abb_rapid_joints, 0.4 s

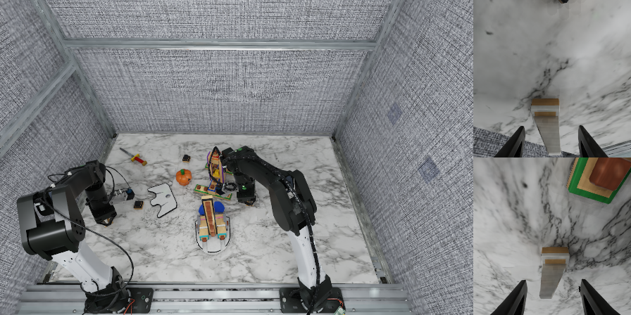R joints 33 125 102 -74 10 -56, 348 -117 49, 0 -21 -98, 100 -1 0, 55. L joints 19 102 66 -60 -11 69, 262 426 43, -14 16 -98, -78 -63 1, 53. Camera -128 -60 869, 64 -1 -77, 0 -100 1
T_ROB_R: MoveAbsJ [32.7,124.8,102.3,-73.7,10.3,-56.2], vmax, fine, tool0;
T_ROB_R: g_MoveTo 54.7;
T_ROB_L: MoveAbsJ [19.2,101.5,66.3,-59.5,-10.8,69.3], vmax, fine, tool0;
T_ROB_L: g_MoveTo 53.4;

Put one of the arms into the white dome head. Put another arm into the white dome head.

T_ROB_R: MoveAbsJ [32.4,125.1,98.6,-68.9,10.5,-56.8], vmax, fine, tool0;
T_ROB_R: g_MoveTo 53.9;
T_ROB_L: MoveAbsJ [20.2,102.4,64.3,-55.1,-11.3,70.6], vmax, fine, tool0;
T_ROB_L: g_MoveTo 53.9;
